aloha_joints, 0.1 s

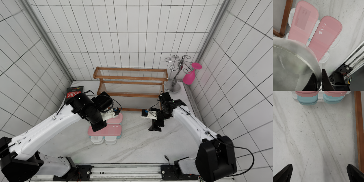R joints 16 83 62 -57 -32 -70, 250 -146 127, 3 55 -84, 100 -4 1, 92. L joints -44 86 88 -88 -5 19, 202 135 202, 12 2 -99, -88 -47 -11, 9. Camera -56 -59 791, 65 0 -76, -1 -100 0
[-0.766, 1.496, 1.529, -1.529, -0.092, 0.325, 0.09, 0.273, 1.456, 1.086, -1.000, -0.555, -1.220, 0.99]

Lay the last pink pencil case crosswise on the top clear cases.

[-0.832, 1.565, 1.552, -1.532, -0.143, 0.226, 0.00, 0.215, 1.446, 1.045, -1.030, -0.596, -1.311, 1.00]
